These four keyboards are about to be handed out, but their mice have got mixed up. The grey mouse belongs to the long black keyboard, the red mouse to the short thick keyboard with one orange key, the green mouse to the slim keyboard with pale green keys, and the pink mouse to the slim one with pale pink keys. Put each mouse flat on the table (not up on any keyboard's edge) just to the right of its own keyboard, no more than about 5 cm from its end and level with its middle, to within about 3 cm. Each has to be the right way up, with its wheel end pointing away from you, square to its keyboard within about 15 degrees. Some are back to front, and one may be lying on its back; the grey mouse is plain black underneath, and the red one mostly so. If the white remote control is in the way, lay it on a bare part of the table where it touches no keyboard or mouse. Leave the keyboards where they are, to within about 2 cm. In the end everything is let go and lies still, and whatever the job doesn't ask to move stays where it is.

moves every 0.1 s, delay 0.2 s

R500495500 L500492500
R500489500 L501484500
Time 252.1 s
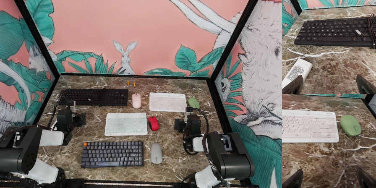C550 R570704372510555583599493493092 L410701377485552584599510511091

R504483505497499500500 L510473496499500500500
R507477512495498500500 L519465496498500499500
R511480521491497499500 L529470492496500499500
R512489523487496499500 L531482488493498499500
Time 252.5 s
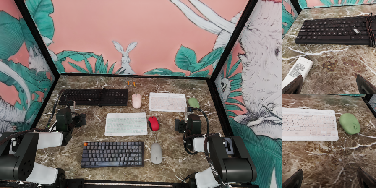C550 R571701372511558581599492492092 L413696375487554583599510509091

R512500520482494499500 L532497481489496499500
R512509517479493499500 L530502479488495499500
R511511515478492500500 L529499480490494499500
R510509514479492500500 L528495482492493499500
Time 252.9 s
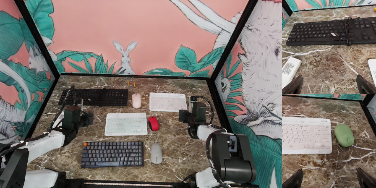C550 R577697382510566575599491495092 L427693370492561579600509503091

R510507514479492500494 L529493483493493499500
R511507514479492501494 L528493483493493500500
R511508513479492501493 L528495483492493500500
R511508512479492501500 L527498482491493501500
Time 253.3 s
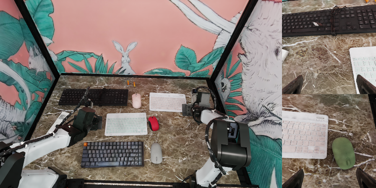C550 R582697390506578562599490502086 L440692364494567574600507501091

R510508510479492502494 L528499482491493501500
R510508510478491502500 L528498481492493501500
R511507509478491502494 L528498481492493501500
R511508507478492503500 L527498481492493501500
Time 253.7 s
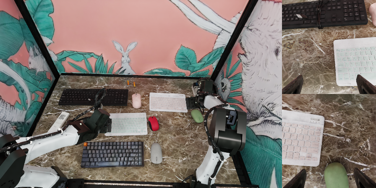C550 R587698398503587549599491509079 L453693358496574567600506500091

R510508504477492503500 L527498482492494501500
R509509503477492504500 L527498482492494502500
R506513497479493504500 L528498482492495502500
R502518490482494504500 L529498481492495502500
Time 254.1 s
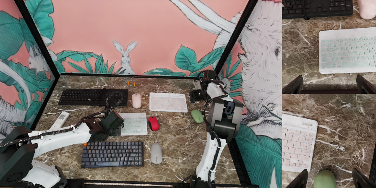C550 R593698407500593536598493516076 L466693352497580560600504500091

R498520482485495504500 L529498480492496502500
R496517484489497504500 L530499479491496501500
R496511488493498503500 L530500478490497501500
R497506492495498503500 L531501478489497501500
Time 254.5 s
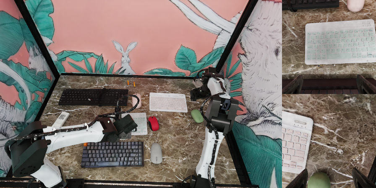C550 R594703407498597524598497521076 L478692347497583555600503500091

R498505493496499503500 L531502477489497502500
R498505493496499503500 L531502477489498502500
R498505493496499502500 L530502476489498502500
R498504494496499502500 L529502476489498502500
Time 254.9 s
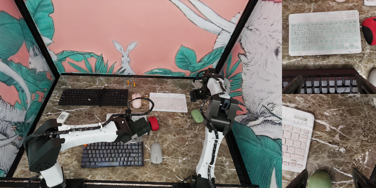C550 R594703406497597524598498521076 L492692341499588548600501500091

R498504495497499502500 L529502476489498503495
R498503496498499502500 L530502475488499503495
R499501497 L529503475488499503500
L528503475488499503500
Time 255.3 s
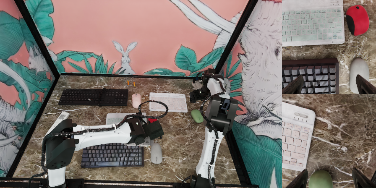C550 R593704405495598521598500522076 L505692335502591540600498499087

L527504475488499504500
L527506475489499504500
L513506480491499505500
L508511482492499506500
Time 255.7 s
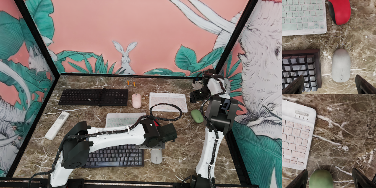C550 R593704405495598520597501523076 L519692329505595532600495498087

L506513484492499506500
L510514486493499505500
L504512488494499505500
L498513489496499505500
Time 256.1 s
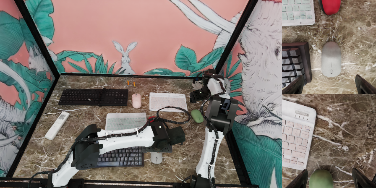C550 R593704405494598520597501523076 L525695325505596527600495499087

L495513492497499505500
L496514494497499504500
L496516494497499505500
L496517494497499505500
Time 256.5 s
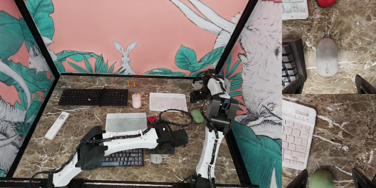C550 R593704405494598520597501523076 L527697324505597524600496499087

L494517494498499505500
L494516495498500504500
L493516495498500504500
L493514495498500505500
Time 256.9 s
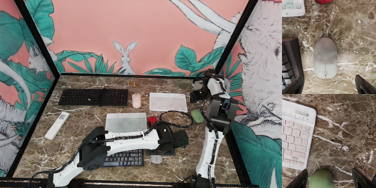C550 R593704405494598520597501523076 L528701324504597524600496499087

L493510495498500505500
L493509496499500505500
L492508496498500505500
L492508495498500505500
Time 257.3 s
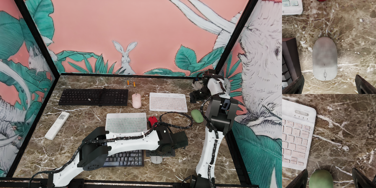C550 R593705405494598520597501523076 L528702323505597523600496499087

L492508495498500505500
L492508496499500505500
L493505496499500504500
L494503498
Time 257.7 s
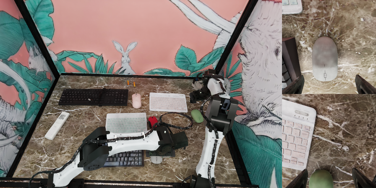C550 R593705405494598520597501523076 L527703323503597523600497499087

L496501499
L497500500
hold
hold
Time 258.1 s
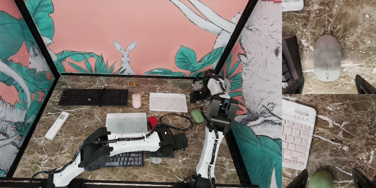C550 R593705405494598520597501523076 L526704322501597522600499499087

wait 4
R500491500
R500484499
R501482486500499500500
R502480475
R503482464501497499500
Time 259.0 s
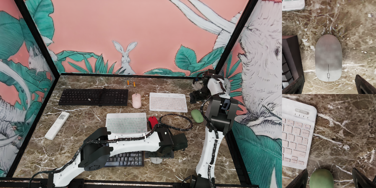C550 R593704404494598519597501523076 L526704322501598522600500499087

R505485463502496499500
R505489480504497499500
R504494483504497500507
R503497485504497500507
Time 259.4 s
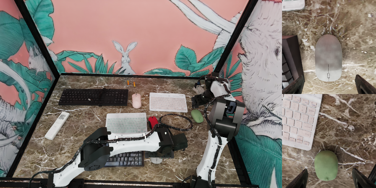C550 R593700390494598517597502524076 L526704322501598522600500499087

R502498480502496500500
R502494488503497500500
R502495493504497500500
R501498494503498500500
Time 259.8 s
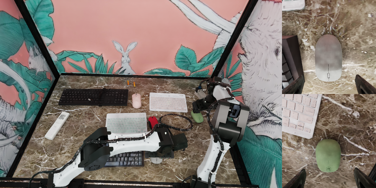C550 R593701384494598517596502527082 L526704322501598522600500499087

R501501492
R502501493
R502499495
R502500498
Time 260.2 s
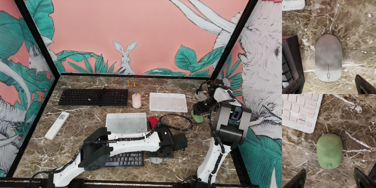C550 R593702381493598518596501528082 L526704322501598522600500499087

R502502501
R501505502
R501503502
R501501501
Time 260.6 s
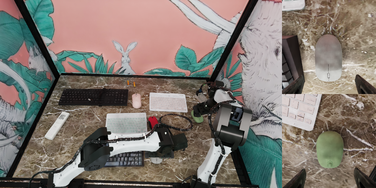C550 R593703380494598519596501528082 L526704322501598522600500499087

hold
hold
hold
hold
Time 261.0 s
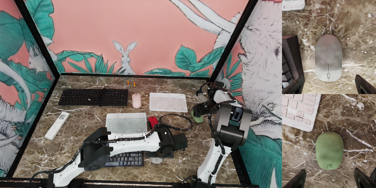C550 R594703380494598519596500528082 L526704322501598522600500499087

R500507502501499501500 L500506502
R499515504 L499513505
R498520506 L499517506
R498522507500498501500 L501517507
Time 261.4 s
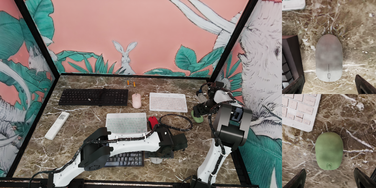C550 R594704380493598520596501528082 L525706322500598522600501499087

R498524506 L503515508
R498526504498499501500 L503514508
R497523502497499501500 L503512507
R497521502497499501500 L503512506
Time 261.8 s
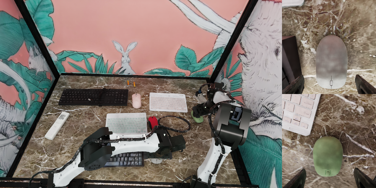C550 R594707382493597523596500529082 L525709323500598522600500500087

R497520503 L502513506
R497521502 L501516506
R497521502 L500517505
R497518500 L499516504
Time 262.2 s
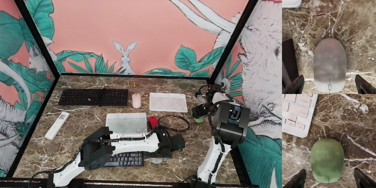C550 R594710383493597522596500529082 L525710324502597523600498500087

R497516499 L499514503
R497514499497499501500 L500513503
R496514498497499501500 L500512503
R496514498497499501500 L500512503
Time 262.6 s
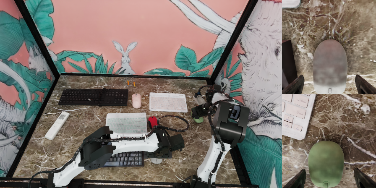C550 R594711384493597523596500529082 L525711324502597523600498500087

R497512498 L499511503
R497507499 L499509502
R498502500 L500504500
hold
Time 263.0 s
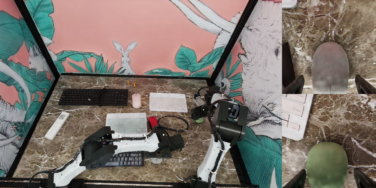C550 R594715383492598520595501530082 L525714325501597522600500499087

hold
hold
hold
R500499500500500500460 L501499499499500500460
R500499500500500500460 L501499499500500500460
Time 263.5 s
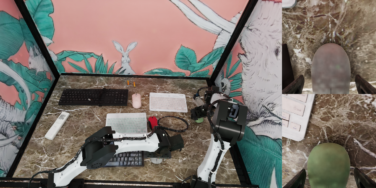C550 R593715383492598520595501530082 L525714325500597522600500499087

R500499500500500500460 L501499499500500500460
R500499500500500500460 L501499499499500500460
R500499500500500500460 L500499500499499500460
R500499500500500500460 L501499500500500500460
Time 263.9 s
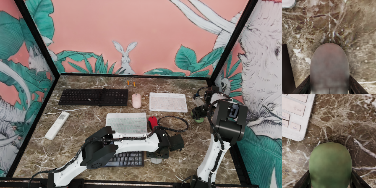C550 R593715383492598520595501530061 L525714325501597522600500499060

R500492500 L501491500
R500485500 L501483500
R496474499500496500490 L501475501499506499490
R492462499500492499490 L501469502498513500490
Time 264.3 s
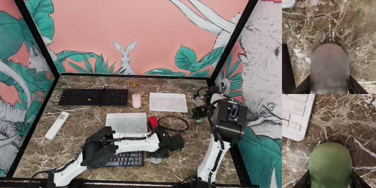C550 R593715383492598520595502530061 L525714325500598522600500499060

R486460500501486499490 L501473504498519500490
R481460499503481498490 L501476506498523499490
R478467497503478498490 L500481507499526498490
R477474495502476498490 L501481506499527498490
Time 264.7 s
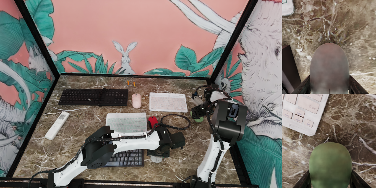C550 R589710382490598516591503540061 L526710326501598519599502485060

R477480495502475499490 L502481505499528497490
R477482495503475499490 L504480505500528496490
R478482496504475499490 L504480506500529495490
R477482495504475500490 L504480507501529494490
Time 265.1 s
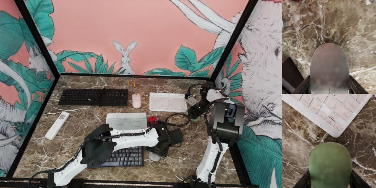C550 R581708380487599511579503561061 L525711327502599515592504460060

R477484493503475500490 L505480507501528494490
R477486491502475500490 L506479507501528493490
R476487489502475501490 L507479507502529493490
R476487489502475501490 L507479507502529492490
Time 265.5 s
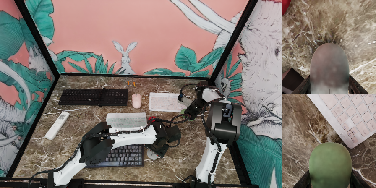C550 R574706379485598509561502579061 L525711328506599512578503438060

R476487488502475502490 L507479507503529492490
R476488488502475502490 L507479508503528491490
R477495488502476502490 L508480508503528491490
R478501487502478502490 L508481508503528491490
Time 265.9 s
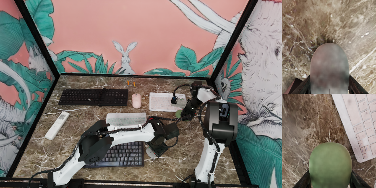C550 R566706377481598506540502592061 L525711330510599508559501419060

R485500490502484502490 L508481506503521491490
R493502495503491501490 L508486505503517492490
R498504500503496501490 L508489504503514492490
R500507500503498501490 L508491504503512491490
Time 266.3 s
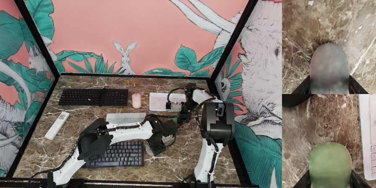C550 R561709374479598502522503597061 L525712331512599506540500408060

R500505500 L507491505503509492490
R500506500 L507491505503506492490
R500505500 L507492505503504493490
R500507499 L506495504502503494490
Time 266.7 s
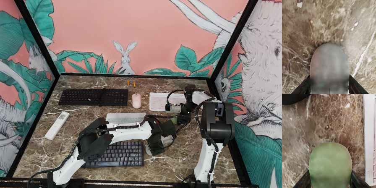C550 R560711374479598504520500598061 L525714331515599505531500405060

R500507498 L506496503502502494490
R500508497 L505498503501501495490
R500509497 L504500502501501495490
R500508496 L503500502501500496490
